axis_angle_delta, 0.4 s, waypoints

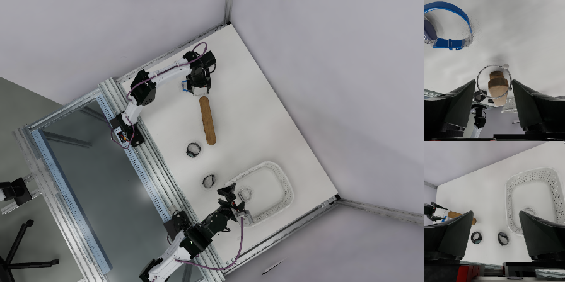R 302 -240 350, 93 9 -36, -6 -93 -37, 85. L 420 276 88, 4 -14 -99, 91 -41 9, 68. Camera 246 -106 1397, 7 10 -99, 86 -51 1

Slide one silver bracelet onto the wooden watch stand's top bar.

right position: 0.0 0.0 0.0
left position: 1.1 -0.1 0.0; rotation: 0.02 -0.78 0.63 2.0; gripper: 5.4
